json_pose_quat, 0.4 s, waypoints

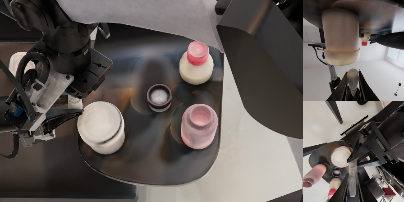R 299 58 774, 1 17 -99, 79 61 11, 18. L 298 70 724, -12 -98 -18, 99 -12 -2, 22. Camera -5 9 1328, 40 -9 -91, -32 -95 -5
{"right": {"position": [0.299, 0.058, 0.774], "rotation": [0.034, -0.437, -0.895, -0.079], "gripper": 0.018}, "left": {"position": [0.298, 0.070, 0.724], "rotation": [0.420, 0.572, 0.515, -0.481], "gripper": 0.022}}

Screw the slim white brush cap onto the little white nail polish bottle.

{"right": {"position": [0.299, 0.059, 0.768], "rotation": [0.067, -0.753, -0.652, -0.056], "gripper": 0.016}, "left": {"position": [0.300, 0.069, 0.727], "rotation": [0.423, 0.568, 0.515, -0.483], "gripper": 0.000}}
